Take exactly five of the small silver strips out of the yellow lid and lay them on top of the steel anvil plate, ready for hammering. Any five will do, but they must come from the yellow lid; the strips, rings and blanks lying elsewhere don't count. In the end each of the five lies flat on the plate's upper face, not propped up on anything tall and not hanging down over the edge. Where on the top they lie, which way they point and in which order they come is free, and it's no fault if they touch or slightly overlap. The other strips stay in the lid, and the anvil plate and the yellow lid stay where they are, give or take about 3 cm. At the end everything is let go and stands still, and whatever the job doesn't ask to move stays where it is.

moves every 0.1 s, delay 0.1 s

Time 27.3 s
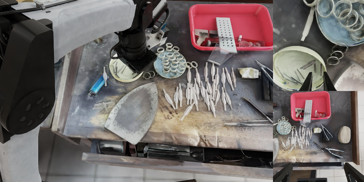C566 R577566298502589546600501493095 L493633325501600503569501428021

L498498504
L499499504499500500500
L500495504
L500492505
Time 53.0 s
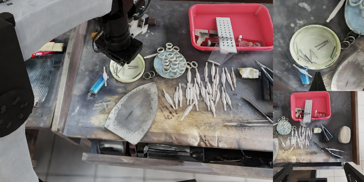C566 R577566298502589546600501493095 L484624325501600501581499441000

L506512511502532502500
L505511512502532501500
L506510513502532501500
L506510514503532501500
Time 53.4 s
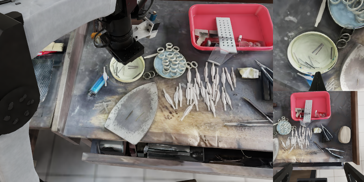C566 R577566298502589546600501493095 L486626327501600501562500421000

L506511514503532501500
L505512513503533502500
L506512513503533502500
L506511513503533502500
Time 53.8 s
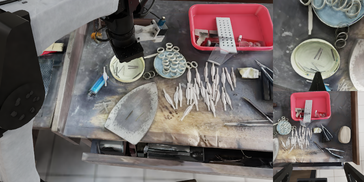C566 R577566298502589546600501493095 L488627330502600504534503406000

L506511513503532501500
L505511513502531501500
L505511512502529501500
L504513509501521501500
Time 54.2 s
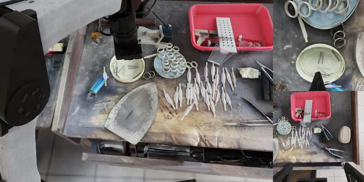C566 R577566298502589546600501493095 L489628333503600505507505400000

L502515505499514502500
L501517502498509502500
L501517502498506502500
L501514501498504501500
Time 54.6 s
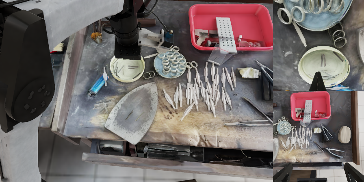C566 R577566298502589546600501493095 L490629333503600505498505400000

L501512502499503501500
L501510502499503501500
L501510502499503501500
L501510502499503501500
L501510502499503501500
L501510502
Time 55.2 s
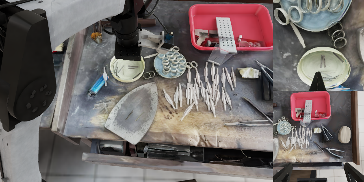C566 R577566298502589546600501493095 L490630333502600504497504400000

L501509502
L501505502
L501501502
L501499502
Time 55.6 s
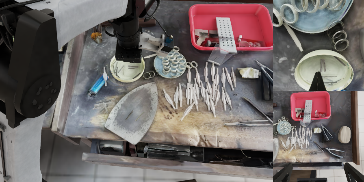C566 R577566298502589546600501493095 L490633333502600503494503400000

L500499502
hold
L501502500
L502506498499500501500
L501510497
L499513496497499502500
L497514496496499502500
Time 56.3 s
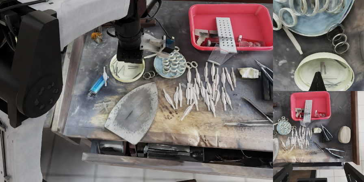C566 R577566298502589546600501493095 L491634333501600502493503400000

L496516495496499503500
L496511496497499502500
L497506497
L498506500
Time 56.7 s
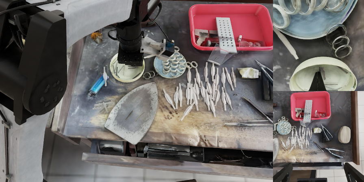C566 R577566298502589546600501493095 L491637333500600501493501400000

L498507503
L498507505
L498507506
L497507506498499502500
